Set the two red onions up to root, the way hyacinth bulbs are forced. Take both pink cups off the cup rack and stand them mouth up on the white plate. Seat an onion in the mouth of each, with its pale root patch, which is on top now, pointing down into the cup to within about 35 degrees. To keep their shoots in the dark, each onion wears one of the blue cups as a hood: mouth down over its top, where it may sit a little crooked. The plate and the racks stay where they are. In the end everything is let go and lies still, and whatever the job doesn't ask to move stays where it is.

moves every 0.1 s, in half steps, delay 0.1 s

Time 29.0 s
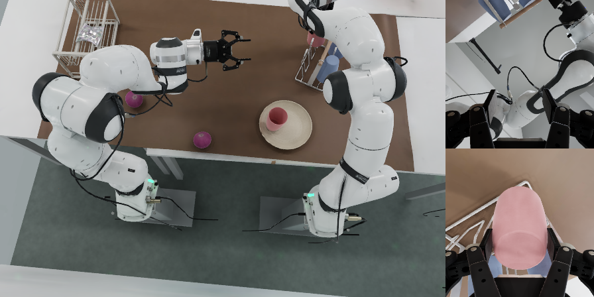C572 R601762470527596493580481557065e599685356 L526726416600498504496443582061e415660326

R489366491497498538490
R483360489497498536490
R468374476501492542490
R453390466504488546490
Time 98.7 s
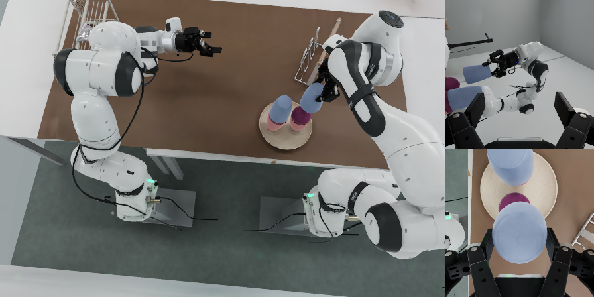C572 R581733375476597494496505600064e607665260 L496725422587462469460408500087e416674358

R481508485511490513490
R486500497509494513490
R486498503509496513490
R486496503509496513490
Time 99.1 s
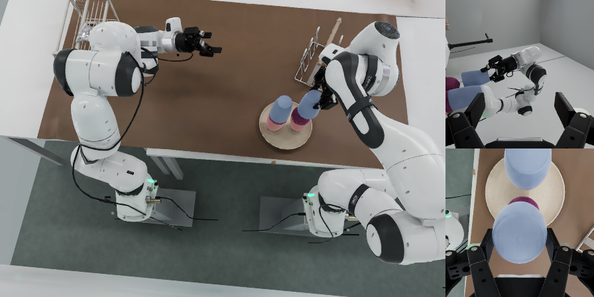C572 R580735371476597494491504600064e608667255 L496725422587462469460408500087e416674358

R484496503509496511490
R488496499507498509490
R492498497504498506490
R496498496
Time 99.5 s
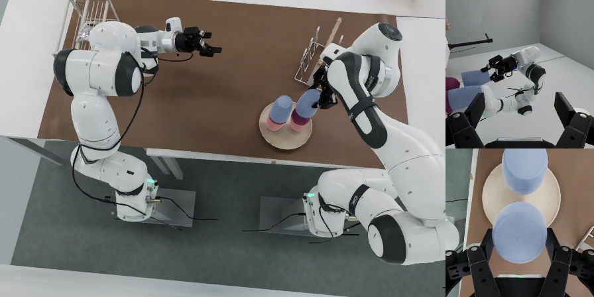C572 R578735372472596496489501599064e609668255 L496725422587462469460408500087e416674358

hold
hold
hold
hold
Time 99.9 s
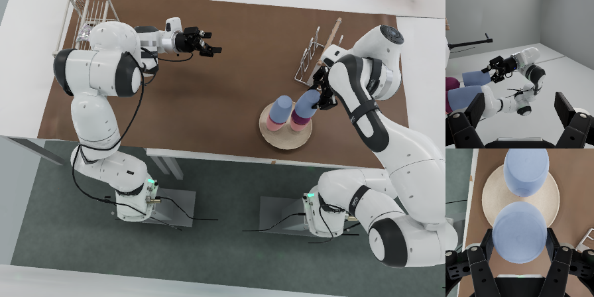C572 R578735371471596498489499599064e609668253 L496725422587462469460408500087e416674358

hold
R500506502
R500512502
R500526502496500500490
R500538502494500498490
R500548504494500498490
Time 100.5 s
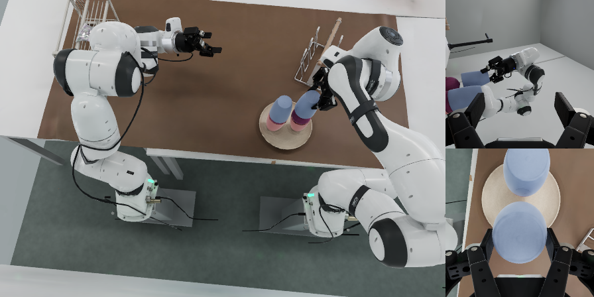C572 R578736371471596497489499599064e609668253 L496725422587462469460408500087e416674358

R498552506494500498490
R496548506494500498490
R495542508
R495532508
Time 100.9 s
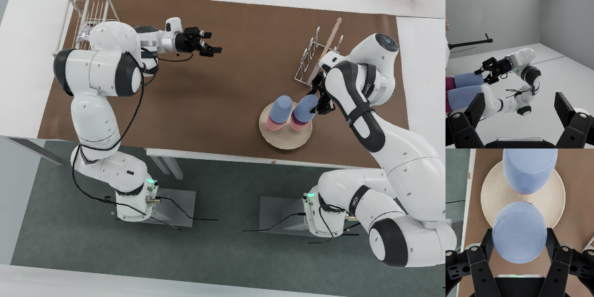C572 R579743370471596497490500600064e610668253 L496725422587462469460408500087e416674358

R493524511
R495516510
R495512510
R495508510
